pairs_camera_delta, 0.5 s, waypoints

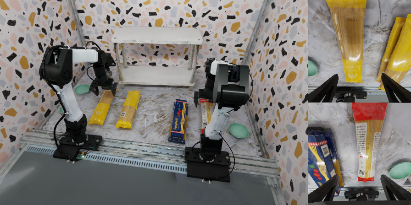R 272 21 965, 0 73 69, 98 12 -13, 94. L -274 -47 1041, 1 73 68, 100 5 -7, 94. Camera 770, 0 -74 -68

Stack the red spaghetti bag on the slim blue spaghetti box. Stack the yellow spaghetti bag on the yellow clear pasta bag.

R: position x=+20 y=-6 z=+1 rotation rx=-0.4 ry=-1.6 rz=-1.9 grip=+1 | L: position x=-22 y=-3 z=-3 rotation rx=-0.1 ry=+0.3 rz=+1.2 grip=+1
